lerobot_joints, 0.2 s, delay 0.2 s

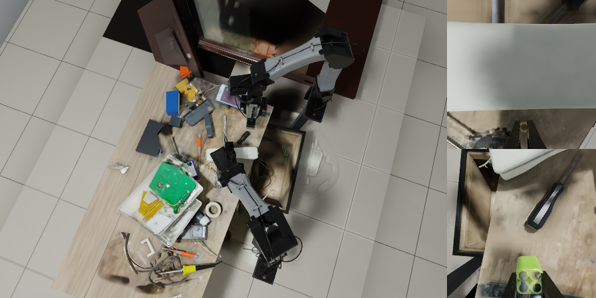R joints 29 99 64 -51 -23 -72, 242 -134 60, -13 38 -91, 98 20 -6, 23. L joints -40 104 61 -35 8 26, 254 90 16, 6 -25 -97, -92 -38 4, 9. Camera 215 264 1153, 8 -21 -97, -94 -34 -1
{"right_j1.pos": 28.6, "right_j2.pos": 98.5, "right_j3.pos": 63.8, "right_j4.pos": -51.3, "right_j5.pos": -23.5, "right_j6.pos": -72.0, "right_grip.pos": 25, "left_j1.pos": -40.4, "left_j2.pos": 104.3, "left_j3.pos": 61.3, "left_j4.pos": -35.1, "left_j5.pos": 8.5, "left_j6.pos": 25.9, "left_grip.pos": 10}

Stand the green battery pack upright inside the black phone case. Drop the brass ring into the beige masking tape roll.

{"right_j1.pos": 24.5, "right_j2.pos": 105.8, "right_j3.pos": 81.2, "right_j4.pos": -52.8, "right_j5.pos": -21.5, "right_j6.pos": -57.8, "right_grip.pos": 17, "left_j1.pos": -34.2, "left_j2.pos": 90.1, "left_j3.pos": 61.7, "left_j4.pos": -44.9, "left_j5.pos": 9.5, "left_j6.pos": 33.9, "left_grip.pos": 4}
